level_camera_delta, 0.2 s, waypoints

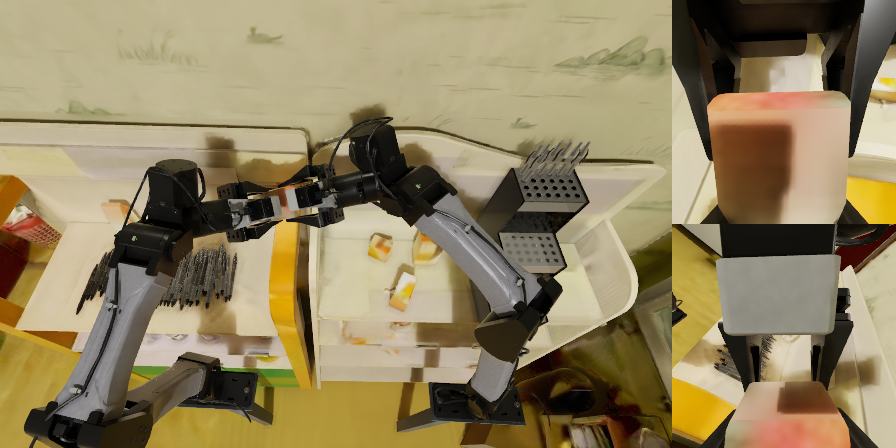R -72 516 377, -93 36 1, -22 -59 78, 59. L -107 545 389, 77 40 50, 20 60 -78, 54. Camera 910, 2 84 54, 100 -2 0

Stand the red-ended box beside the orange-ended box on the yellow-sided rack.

R498496499502500502529 L499499504500499499460
